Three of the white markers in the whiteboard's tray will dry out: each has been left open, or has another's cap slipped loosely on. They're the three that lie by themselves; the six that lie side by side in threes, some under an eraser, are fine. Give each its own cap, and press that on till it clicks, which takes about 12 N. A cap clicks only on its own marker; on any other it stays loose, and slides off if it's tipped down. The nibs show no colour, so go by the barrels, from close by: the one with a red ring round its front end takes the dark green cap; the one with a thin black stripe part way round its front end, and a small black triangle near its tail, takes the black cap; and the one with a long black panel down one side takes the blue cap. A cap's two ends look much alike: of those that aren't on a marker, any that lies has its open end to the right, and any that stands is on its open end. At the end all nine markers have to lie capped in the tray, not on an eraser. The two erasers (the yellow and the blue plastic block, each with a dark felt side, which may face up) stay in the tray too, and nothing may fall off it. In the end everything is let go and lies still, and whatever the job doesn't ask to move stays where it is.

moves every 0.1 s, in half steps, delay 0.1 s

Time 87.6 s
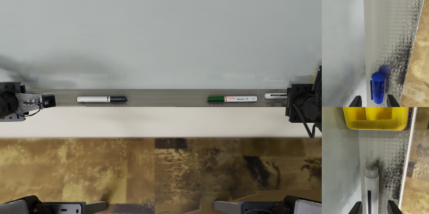C573 R597692312510588547499547412031 L407690319500587550500550413032

R508510514498502496500 L495524504490498501500
R506512513 L495526504490498501500
R507508511499502495500 L495524501490498501500
R505504507 L496522495492498502500
R505504503 L496516495492498502500
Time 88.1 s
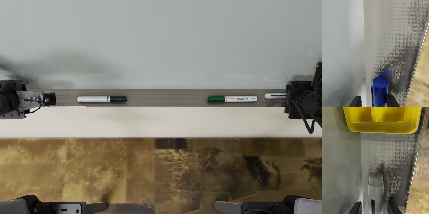C573 R598694314510588546499546411031 L406692321501588548500548412032

R505506499 L496514495494498503500
R504506498 L497514494494498503500
R504504498 L498516492492498502500
R501506498 L497514494495498501500
R499506497 L499510495
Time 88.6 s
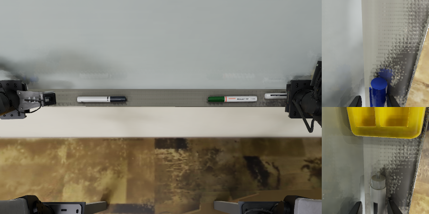C573 R598694315511588546499546411031 L406693321500588547500547412032

R498506496 L500504496
R499506495 L499502497
R497506494 L502502497
R497506494 L502502497
R497506494 L502502497
R497504494 L502502497
R497504494 L501502498
R499504495 L501502498
R499504495 L502502497
R499504495 L500502496
R499504495 L501502498
R499504495 L502502497
R499504495 L501502498
R499504495 L499502497
R499504495
R499504495
R499504495
R499504495
R498506496499500502493 L500504500498500499493
R498508499499500502493 L501508503498500499493
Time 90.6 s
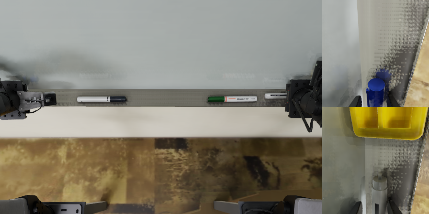C573 R599694315513588546499546411030 L406694321499589546500546411030

R498508499 L501508503
R499506502 L501504503
R499506502 L501504503
R498506499 L501504503
R498506499499500502475 L501504503500500500475
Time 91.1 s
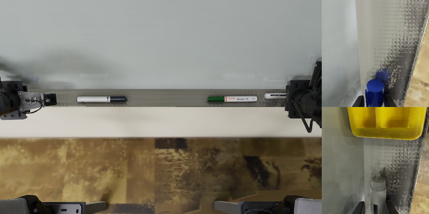C573 R599694315513588546499546411025 L406694321500589545500545411026

R498506499497500501475 L501504503500500500475
R499502502499500502485 L501502503500500500484
R499502502499500502485 L501502503500500500484
R499502502499500502485 L501502503500500500484
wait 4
R497486494504498500490 L499486497504500500490
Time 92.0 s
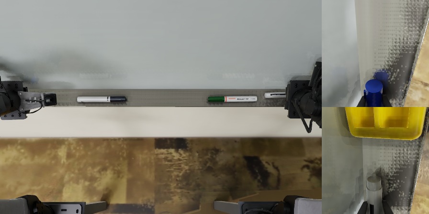C573 R599695315513588546499547411016 L406695321500589545500545411017

R498468487511498502490 L501472491510500499490
R488446472517494498490 L509456484517500498490
R478424462523490497490 L520442477524500498490
R464414463520480493490 L536434482531500499490
R454416464518472489490 L548436489532500498490
R449436464509468489490 L549448496529498498490
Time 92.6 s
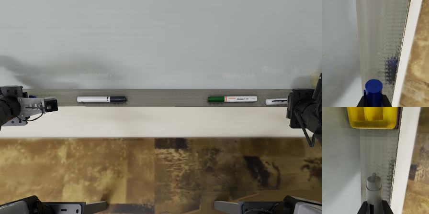C573 R595687308513584553502553415016 L410689316500585552499552415017

R448450458504468489490 L554452499529496498490
R451456457503470488490 L562452501533492499490
R460460465502474489490 L554456503531492499490
R478468478499452469490 L552452507533488499490
R494478490497428450490 L551448511536486498490
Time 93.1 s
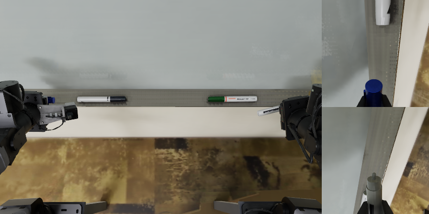C573 R585680301507583555521553418016 L424685314503578562496562422017

R501478498500424444490 L550450510533486499490
R500476504501412436490 L551446511536486498490
R501474505502402429490 L552444514539484497490
R501474505502408434490 L546448513537484496490
R503472506501404431490 L548442514538482494490
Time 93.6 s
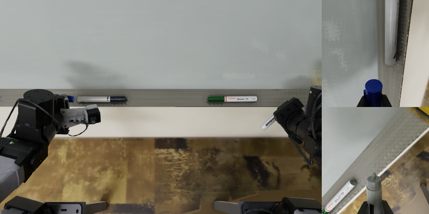C573 R585681299506584553570534438016 L440681312504570571494571430017

R505472507501398427490 L549438515541480494490
R504472509503408435490 L545440515539482493490
R504470509504404430490 L546444516538482490490
R504470509503398428490 L549446515538480490490
R504470509503408435490 L548446514536484491490
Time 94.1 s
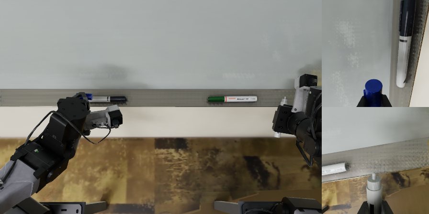C573 R585682298506585553600497493016 L455676312504558582494582442017

R504470509503404432490 L552438514538484490490
R504470509503400428490 L556426519543482486490
R503470511504408433490 L558426520541484485490
R503470511505404431490 L564418521543484481490
R503470511503398428490 L566414522543482481490
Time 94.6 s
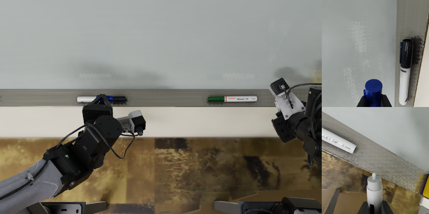C573 R585682298507585552584467543016 L466675310503548588491587452017

R503470511505408436490 L561418519541484482490
R481454517507428453490 L564418517540484479490
R457440521506448469490 L564420514542484480490
R452432523508464482490 L560426512537486480490
R449416533511472490490 L557426510536488482490
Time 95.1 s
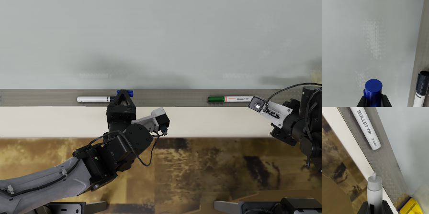C573 R581681298505586551543452576016 L481670311503533594493594468017

R448418530508478491490 L552424510535488483490
R436418527505476491490 L558424508535488483490
R451432520504484493490 L544432507530490485490
R455432518505486496490 L540434507527490486490
R450430517502486497490 L543434506529488487490
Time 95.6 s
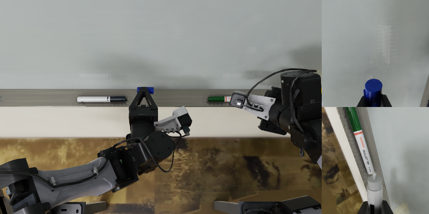C573 R568670302500586551525451583016 L494665311503518598496598482017

R437420521503482499490 L555434504529490487490
R451430520504488500490 L543440502524490486490
R453432517500488500490 L536440502523490488490
R448432514494486499490 L535440504521490487490
R439426518493484500490 L540446503521492487490
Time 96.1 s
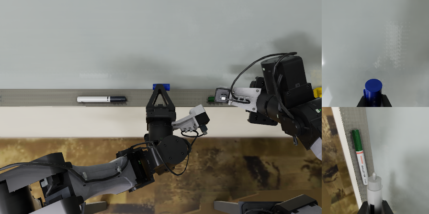C573 R557663305495588547514454588016 L504661311503508600497600492017

R452434511496488502490 L530450501519492488490
R462450506492490502490 L522454501514492487490
R466460503489492503490 L519456504512492488490
R463462508491492504490 L519458504511494490490
R465462505493492508490 L517464503508494491490
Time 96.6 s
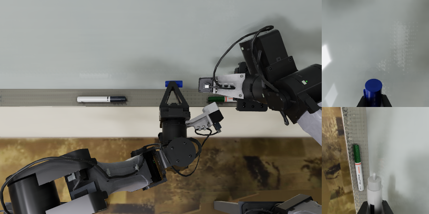C573 R548657310494592539505461592016 L512658312502500600499600500017

R468462502495494509490 L513470501508494491490
R475464499498496508490 L506472501508494491490
R475470499498496508490 L506474501505494491490
R478476499498498508490 L506474501505494491490
R476478502497498510490 L510472503505496491490
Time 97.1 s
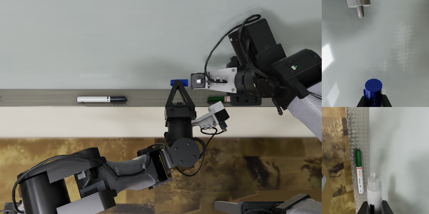C573 R545656310494594535502465594016 L514657312502498600499600502017

R473478503498498511490 L511476504504496493490
R475476504500498512490 L508478502504496493490
R478474501501500510490 L506476501502496492490
R483470502504500509490 L502478501502496492490
R485468503504500509490 L500478500501496494490
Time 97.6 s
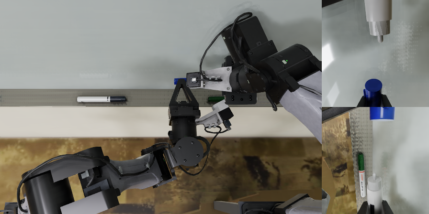C573 R543658311494595531502469595016 L516656312501498600500600502017

R486468501506498510490 L497480501503496495490
R487466502506498510490 L497480501503496495490
R487468502506498510490 L497482501503496495490
R490470501505500507490 L499484502501496494490
R493478500503500506490 L498486499
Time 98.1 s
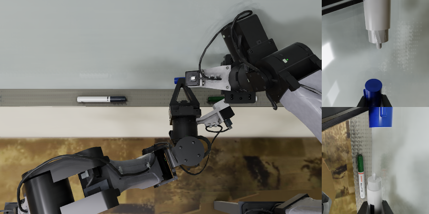C573 R541656311492594532502468595016 L516655313500497600500600503017

R497484498 L498490499
R498490496 L498494499
R499492497 L498494499
R501492498 L500494500
R500492500 L500494500
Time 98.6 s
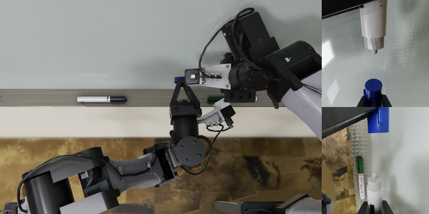C573 R541655311490594532503469595016 L516655313499497600501600503017

R500494500 L500494500
L500494500
L500496500
L500496500
L500496500
L500496500
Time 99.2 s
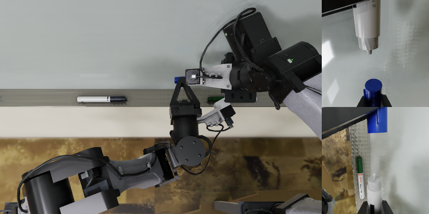C573 R541654311490594532503468595016 L516655313499497600502600503017

L500496500
L500496500
hold
hold
hold
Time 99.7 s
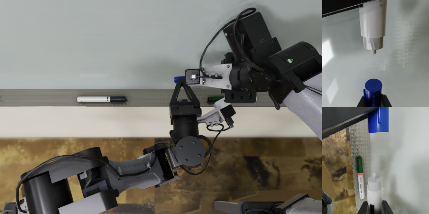C573 R541654311490594532503468595016 L516654313499497600503600503017

hold
L502502497500502496490
L505502491500502488490
L502502492501502491490
L501502494500500493490
hold
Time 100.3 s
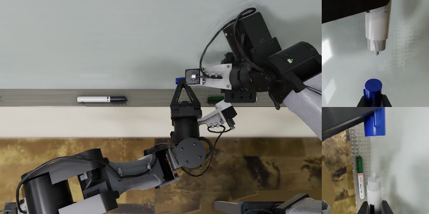C573 R541654311490594532503468595016 L517654312500497600506600503017

hold
hold
hold
L494504506
L491506511
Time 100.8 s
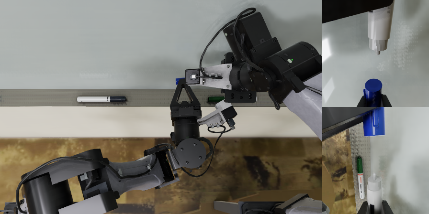C573 R541654311490594533503468595016 L517654312500497600508600503017

L494506510
L494506510
L499506502
L501506498
L501506498
L499506502
L508504502502506501490
L515504502502510501490
L522504501502514501490
L528502500502518501490
L530502501503520502490
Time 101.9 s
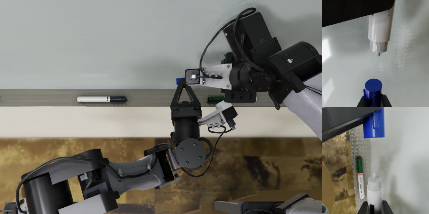C573 R541654311490594533503468595016 L517654312501497600508600503017

L529502498503520502490
L525502501502516501490
L520502502502514501490
L518504501502512501490
L520502502502514501490
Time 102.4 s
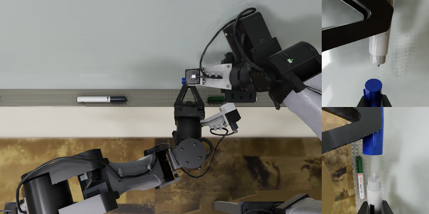C573 R541654311490594533503468595016 L520654311508496600508600503017

L522502501502514501490
L523502500502516501490
L528502500502516501490
L531502499502514501490
L536500498502514501490
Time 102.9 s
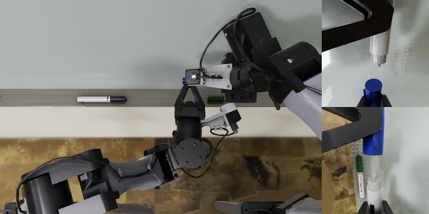C573 R541654311490594533503468595016 L521654311509496600508600503017

L540500498502514501490
L543500497503514499490
R494500499 L547502495503514499490
R494502499 L551504493502516501490
R491502499 L553512492502518504490
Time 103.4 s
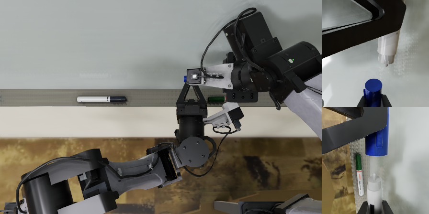C573 R542654311492594533504467594016 L521651312507496600510599504017

R488502500500496504490 L552522491501514510490
R487500499500496504490 L552526491499508513490
R487500499501496505490 L549534492499504518490
L533546496498496524490
R503500506503502499490 L523552500497496526490
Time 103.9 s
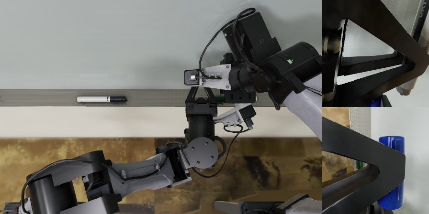C573 R540654310488594532503468595016 L527647311507494600515599505017

R499500506504500500490 L522552494497502526490
R501500505 L516552496498502524490
R503500506 L515554497496502523490
R505500507 L513554498496502523490
R508500507 L513556498496502523490
